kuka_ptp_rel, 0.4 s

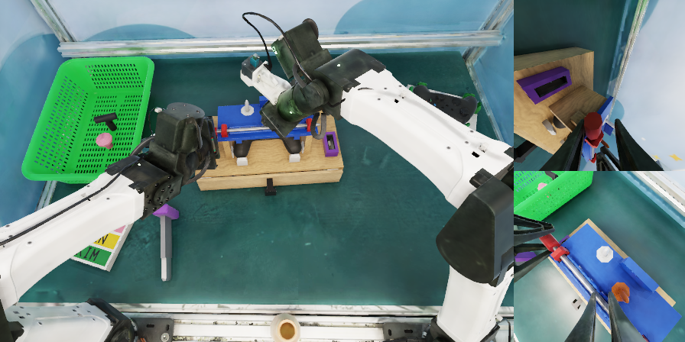R joints 35 115 105 -48 -10 -13, 404 12 178, 34 45 -83, 78 -63 -2, 15. L joints -30 84 51 -2 -16 -113, 389 138 162, 82 -14 -56, 57 10 81, 39. Camera 2 6 708, 47 5 -88, 2 -100 -5

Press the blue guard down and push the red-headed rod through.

R: PTP_REL {A1 5.43, A2 -8.17, A3 -9.73, A4 1.81, A5 9.37, A6 12.74}
R: GRIP(61.5)
L: PTP_REL {A1 -0.99, A2 -6.77, A3 -0.56, A4 -6.31, A5 0.73, A6 4.23}
L: GRIP(40.1)
